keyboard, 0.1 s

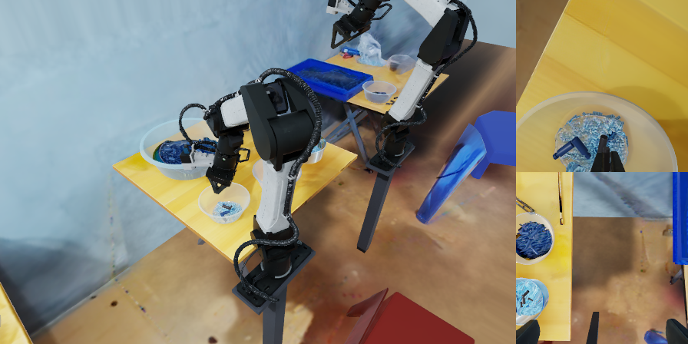R 278 348 1137, -37 87 33, 66 0 76, 94. L -112 602 682, -26 96 3, 19 2 98, 5. Camera 676, 0 62 78, 100 0 0

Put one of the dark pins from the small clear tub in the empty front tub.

L> d13 r8 w8 e3 x5
